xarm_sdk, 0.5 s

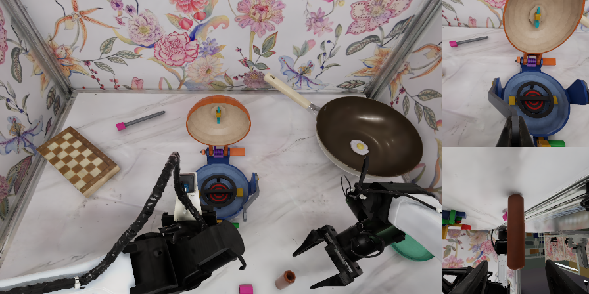R 119 -183 103, -31 74 -60, -92 -38 0, 64. L 245 59 162, 89 0 -46, 2 -100 4, 7. Camera 8 8 696, 58 -1 -81, 0 -100 1
right.set_servo_cartesian([118.6, -183.3, 103.1, 179.8, 53.0, -67.7])
right.set_gripper_position(575)
left.set_servo_cartesian([245.1, 58.6, 162.3, 175.0, -62.3, 5.6])
left.set_gripper_position(62)

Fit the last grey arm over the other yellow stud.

right.set_servo_cartesian([118.7, -183.3, 102.9, 179.6, 53.0, -67.8])
right.set_gripper_position(585)
left.set_servo_cartesian([235.9, 61.4, 148.1, 179.2, -62.6, 1.5])
left.set_gripper_position(51)
